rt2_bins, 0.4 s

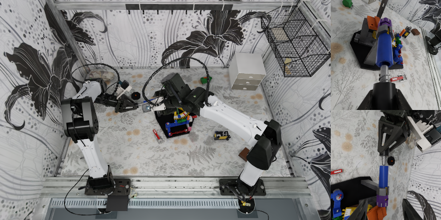R 311 80 251, 42 58 -70, 75 22 63, 49. L 357 202 145, 0 -90 -44, -87 -22 44, 27. Camera -125 39 903, 52 1 -86, 0 -100 -1

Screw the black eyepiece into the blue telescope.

0 128 128 128 128 128 128 115 128 128 128 128 128 128 255
